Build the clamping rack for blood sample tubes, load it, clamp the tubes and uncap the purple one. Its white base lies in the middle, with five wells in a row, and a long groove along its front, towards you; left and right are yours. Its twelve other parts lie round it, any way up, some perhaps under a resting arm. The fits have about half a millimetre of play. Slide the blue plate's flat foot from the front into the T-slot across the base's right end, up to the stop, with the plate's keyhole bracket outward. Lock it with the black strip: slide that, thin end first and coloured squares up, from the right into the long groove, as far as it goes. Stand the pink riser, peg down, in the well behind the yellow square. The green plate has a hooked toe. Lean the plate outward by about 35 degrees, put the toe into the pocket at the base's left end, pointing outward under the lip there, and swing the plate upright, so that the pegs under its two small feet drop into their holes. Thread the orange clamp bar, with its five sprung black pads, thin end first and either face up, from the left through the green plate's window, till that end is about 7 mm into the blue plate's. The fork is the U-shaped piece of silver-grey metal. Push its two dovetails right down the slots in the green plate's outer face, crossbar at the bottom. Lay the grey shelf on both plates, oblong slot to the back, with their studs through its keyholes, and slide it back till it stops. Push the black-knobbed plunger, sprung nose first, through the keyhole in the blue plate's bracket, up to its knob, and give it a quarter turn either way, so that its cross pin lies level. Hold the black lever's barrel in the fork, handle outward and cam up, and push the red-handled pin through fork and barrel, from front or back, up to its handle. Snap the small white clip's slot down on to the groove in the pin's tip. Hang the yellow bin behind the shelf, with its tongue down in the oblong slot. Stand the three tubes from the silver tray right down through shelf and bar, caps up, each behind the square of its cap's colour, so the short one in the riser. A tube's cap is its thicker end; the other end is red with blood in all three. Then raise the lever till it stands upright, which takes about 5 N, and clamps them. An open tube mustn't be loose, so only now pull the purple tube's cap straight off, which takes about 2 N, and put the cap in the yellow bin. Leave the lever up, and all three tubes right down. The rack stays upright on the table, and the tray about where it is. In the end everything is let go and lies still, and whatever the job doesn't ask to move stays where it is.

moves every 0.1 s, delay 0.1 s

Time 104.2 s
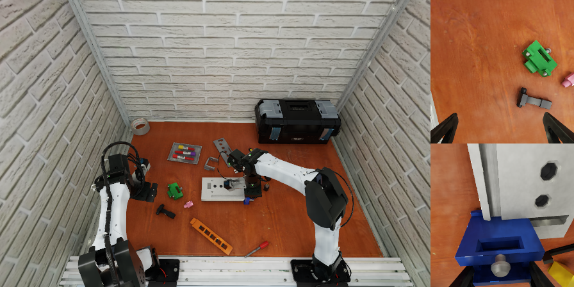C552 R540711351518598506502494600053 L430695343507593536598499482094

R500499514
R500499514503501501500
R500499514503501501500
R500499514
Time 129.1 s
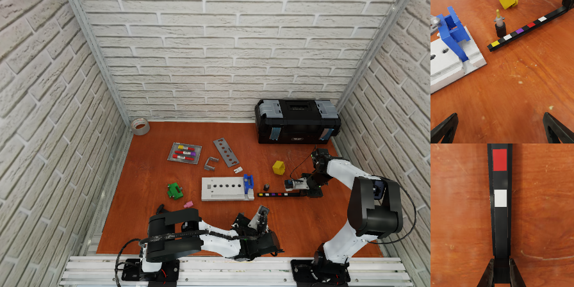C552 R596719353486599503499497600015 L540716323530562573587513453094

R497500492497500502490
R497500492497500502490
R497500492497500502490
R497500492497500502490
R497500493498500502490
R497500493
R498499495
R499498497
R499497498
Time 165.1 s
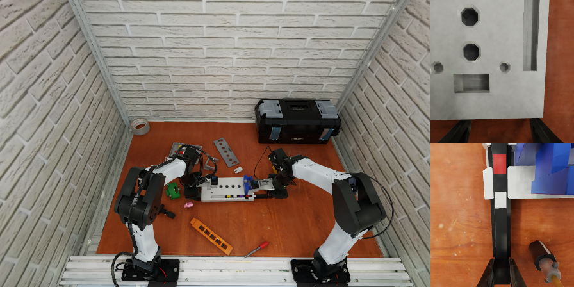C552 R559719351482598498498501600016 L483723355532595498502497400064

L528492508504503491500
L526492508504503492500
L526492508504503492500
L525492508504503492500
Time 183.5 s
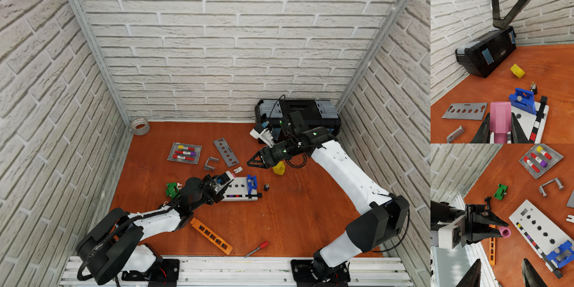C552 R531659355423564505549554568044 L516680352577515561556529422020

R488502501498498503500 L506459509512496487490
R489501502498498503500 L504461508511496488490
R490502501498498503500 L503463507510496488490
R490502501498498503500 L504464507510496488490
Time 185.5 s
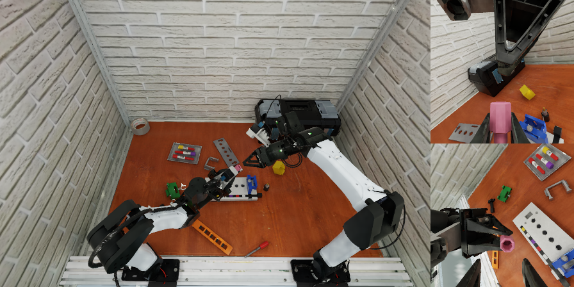C552 R528659356421562502547557568044 L521671356575499566563531429020

L498489501502499497490
L498490501502500497490
L499490500502500497490
L499490500502500497490
L498490500502500497490
L498490500502500497490
L499490500502500497490
L499490500502500497490
L498490500502500497490
L499490500502500497490
L499490500502500497490
L499490500502500497490
R500500500 L499490500502500497490
R500500501 L499490500502500497490
R500501501 L499491500502500497490
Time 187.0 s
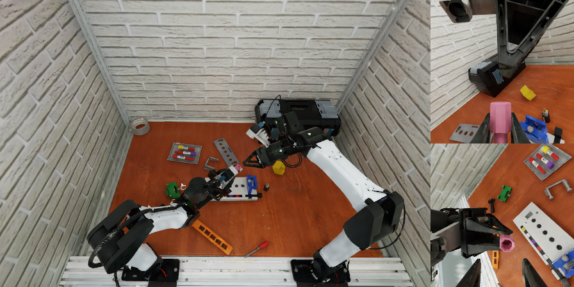C552 R527660356421562502547557568044 L521670356575498566563531429021

L499492500
L498494500
L498496500
L499496500
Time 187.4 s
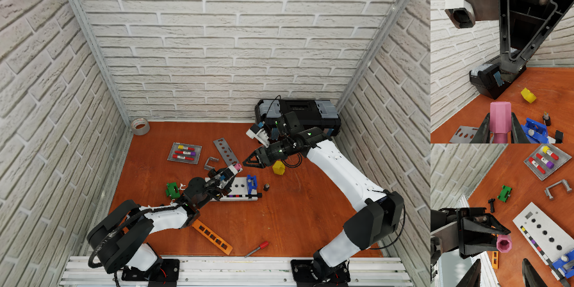C552 R527660356421562502546557568044 L521669356575496566564531429021

L499496500
L499497500
L499497500
L499497500
L499497500
L499497500
L499497500
L499497500
L499497500
L499497500
L499498499
L500498499
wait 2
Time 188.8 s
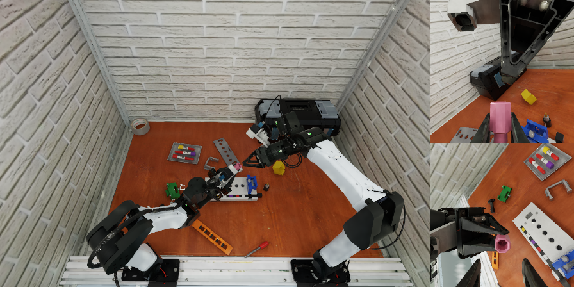C552 R527660356421562502546557568044 L521668356575495566564531430021

hold
R498502500
R495504500
R491507500
R487508501
R489507501
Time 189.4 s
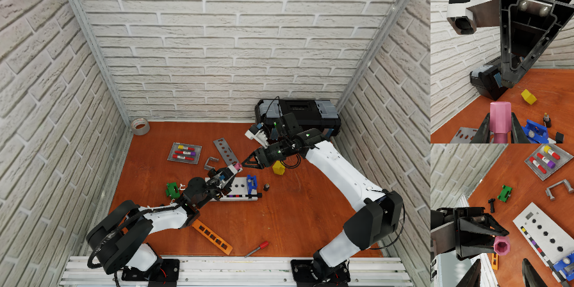C552 R526661355421561501546557568044 L521668356575495566564531430021

R490507503
R492508504
R492509505
R492510505
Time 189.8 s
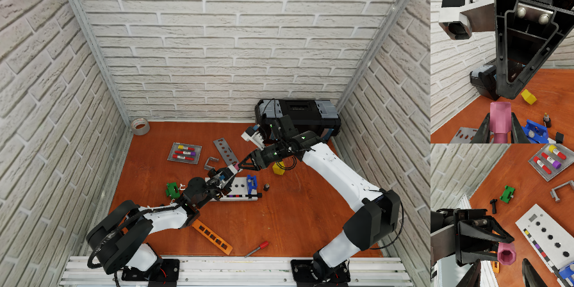C552 R523662355420560500544558569044 L521668356575495566564531430021

R493511505
R493512505499502498500
R495511506499502498500
R496509506499502498500
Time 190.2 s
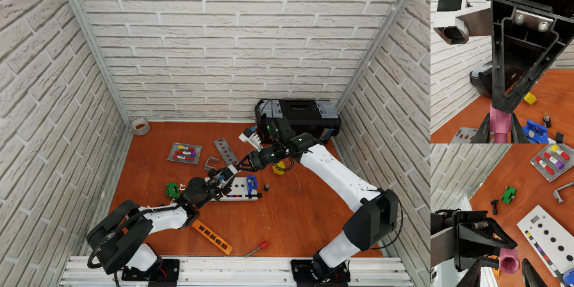C552 R521663354420560500543558569044 L521668356575495566564531430021

R498509506499502498500
R498509505499502497500
R498510505499502497500
R498509505499502497500
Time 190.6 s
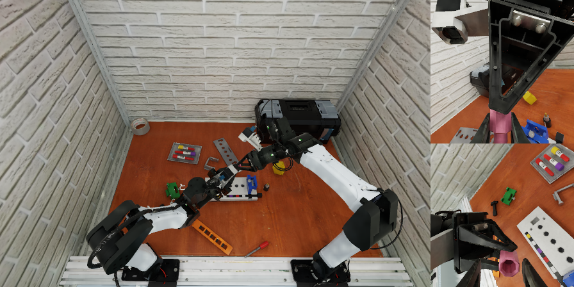C552 R521663355419559501543558569044 L521668356575495566564531430021

R499509505499502497500
R499510505499502497500
R499510505499502497500
R499510505499502497500
R499509505499502497500
R499509505499502497500
R499508504499502497500
R499507503499502498500
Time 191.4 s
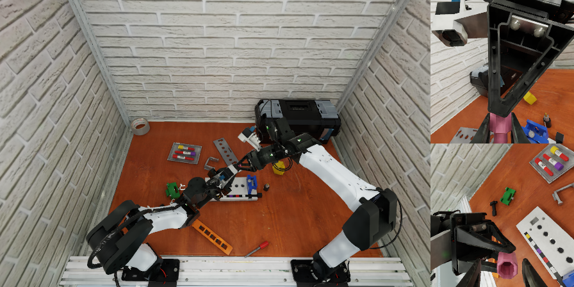C552 R520664355420560501544558569044 L521668356575495566564531430021

R499506503
R500506503
R500505503
R500505503
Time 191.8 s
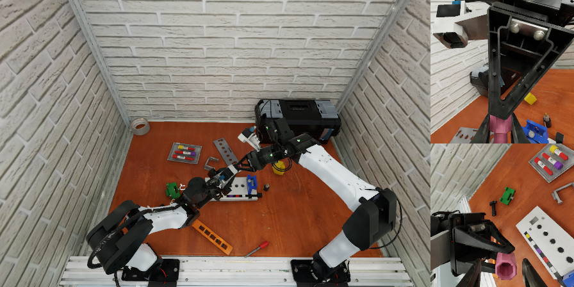C552 R520664355420560501544558568044 L521668356575495566564531430021

R500505503
R500505503
R500504503
R500504503
R499504502
R499503502
R499502501
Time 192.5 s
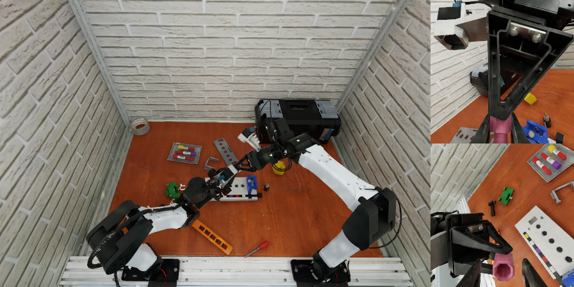C552 R520665356420560502545558568044 L521668356575495566564531430021

R499502501
R499502501
R500502501
R499502501
R500502501
R500502501
R500502501
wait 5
R500499500500500500460
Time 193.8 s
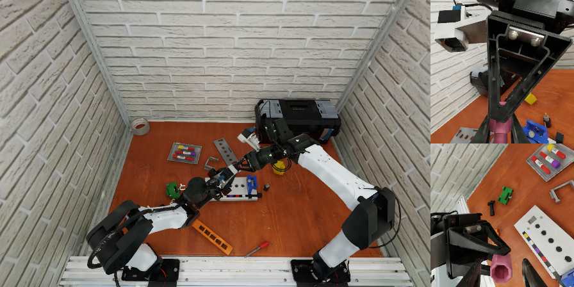C552 R520666356421561502546558568044 L521668356575495566564531430021

R500500500500500500460
R500499500500500500479
R500499500500500500481
R500500500500500500481
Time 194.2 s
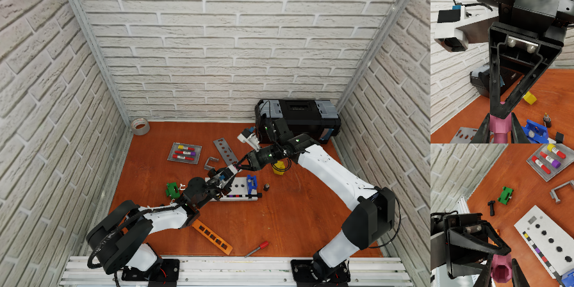C552 R520666356421561502546558568020 L521668356575495566564531430021

R500500500500500500481
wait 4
L500500500500500500519
L500500500500500500519
L500500500500500500517
hold
hold
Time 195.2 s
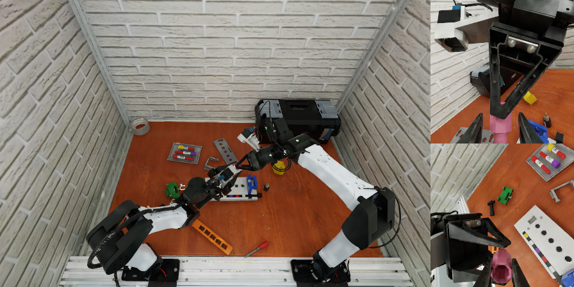C552 R520666356421561502546558568020 L521668356575495566564531430038

hold
L497501498
L494501495
L487502489
L482506484
L474512483495498503500
L468515484492496504500
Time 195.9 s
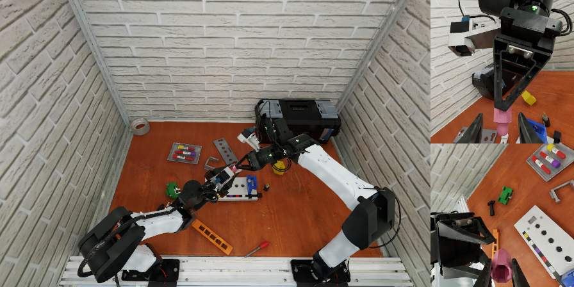C552 R520666356421561502546558568020 L517665352575492566565531430038

R500500500 L462522488486494506500
R499501500501499499490 L458531493480492508500
L471536498480493509500
R497506501503496497490 L472544500476493511500
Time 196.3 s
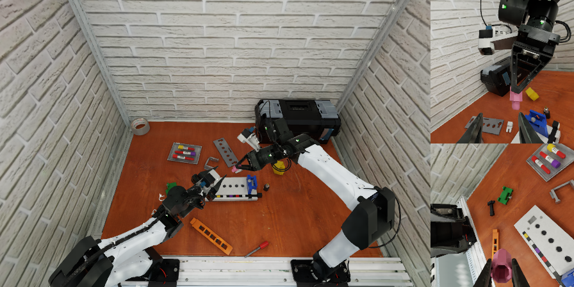C552 R520666356421561502546558567020 L504661348570493571570527434038

R495510502505494495490 L469551501472492513500
R495509502505494495490 L471546501475492511500
R493511503508491493490 L467539498475491510500
R491513505511487492490 L466537498474491510500
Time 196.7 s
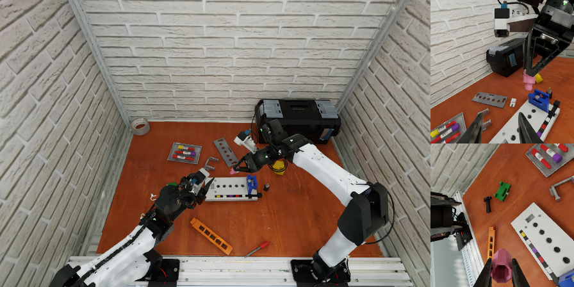C552 R519671356424565499546555570020 L495668348564510577574520436038

R492511504511488493490 L470531499478492508500
R492517504511486491490 L469529497477493508500
R492521503512485489490 L467533494475493508500
R493515504512487491490 L472528494478494507500
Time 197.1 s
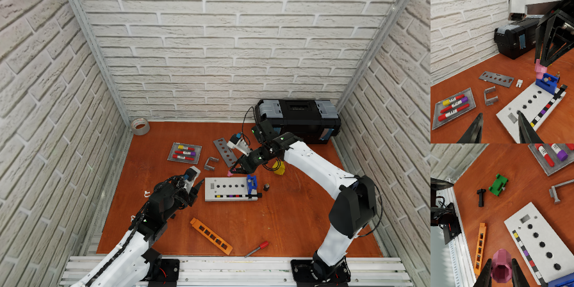C552 R515677358429571496541546579020 L484673348554527580580514442038

R492518504512486489490 L470527492477494506500
R493520504513484488490 L468528491475494506500
R493515505512487490490 L473525492478495505500
R493520504511485489490 L471525490478495505500
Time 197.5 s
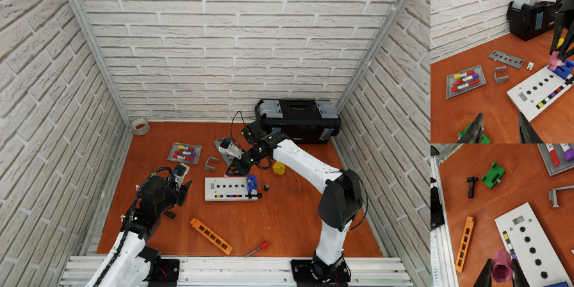C552 R511684359437578495533533588020 L471677349542543580586508450038

R494522504512485488490 L470528488476496506500
R494516506511487490490 L475525490479497505500
R494520504511486489490 L473524490478496505500
R493521505512484488490 L471525488477496505500
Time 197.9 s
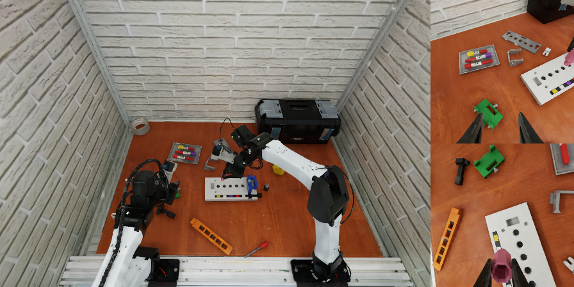C552 R508692360446584494524522595020 L461681348532558575591504458038

R494516506510486490490 L475520489480497504500
R494520505510486489490 L473520489480496505500
R495522505511486488490 L472522487478496504500
R496517505509488490490 L476518488481497503500
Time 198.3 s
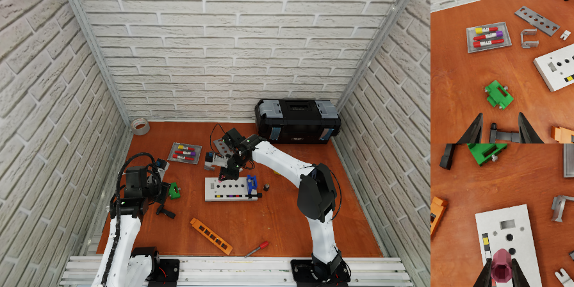C552 R505699361456589496513511599020 L451686347523571566594501466038

R497517504508489491490 L474518489480496503500
R499514504507491493490 L477518488481497503500
R500512504506492494490 L475517489481496503500
R499507503505494496490 L482514489485497503500
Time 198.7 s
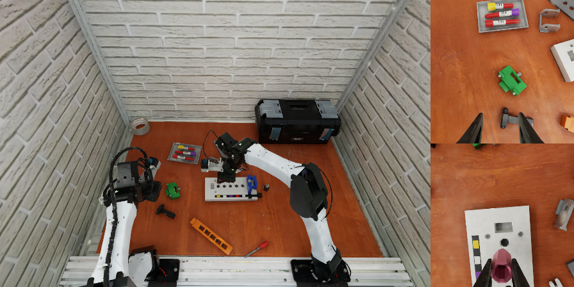C552 R504705362463593498504503600020 L441689346516581556596499473038

R498505503503496497490 L486513488486498502500
R498502503503497499490 L487512489487499502500
R499502503502497499490 L485512490487498502500
R499501502502497499490 L487511491488498502500
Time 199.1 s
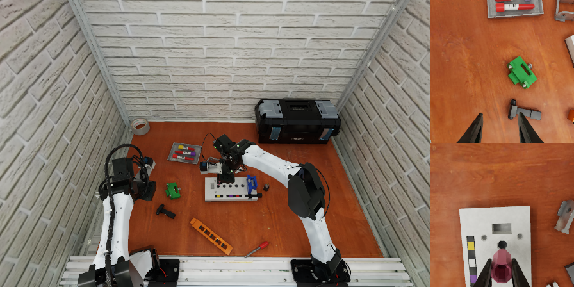C552 R503707362466594500501500600020 L436691345512586549598500478038

R500502500 L491510490489499501500
R500502500 L493509490490499501500
R500502500 L493509491490499501500
R500502499 L493509491490499500500
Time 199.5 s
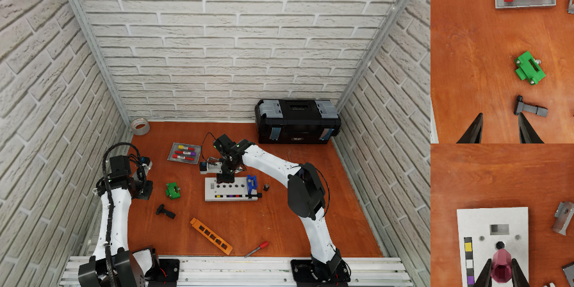C552 R503708363465594501500499600020 L432693345509589545598500480038

R500502499 L492509491490499500500
R500502498 L494508491491499500500
L498507491492500500500
L500506491493501499500
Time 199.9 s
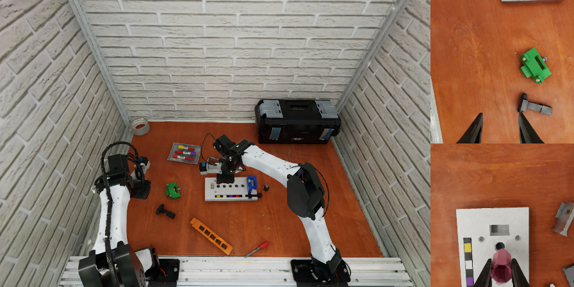C552 R503708363466594501499499600020 L430693345507591542598501483038

L501506492494501499500
L501506492494501499500
L501506492494501499500
L501506492494501499500
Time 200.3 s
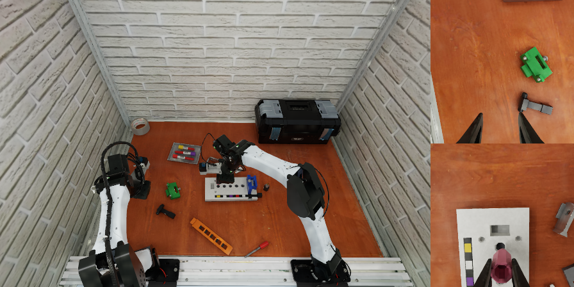C552 R503708363466594501499499600020 L430693345506591541598501483038

L501506492494501499500
L501506492494501499500
L501505493495501499500
L500503495496501499500
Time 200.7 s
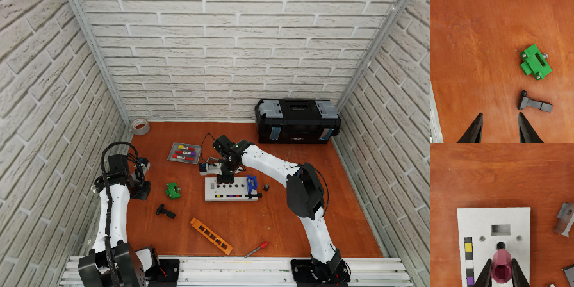C552 R503708363467594500498499600020 L430694344507592539598500482038

L500502497
L500501499
hold
hold
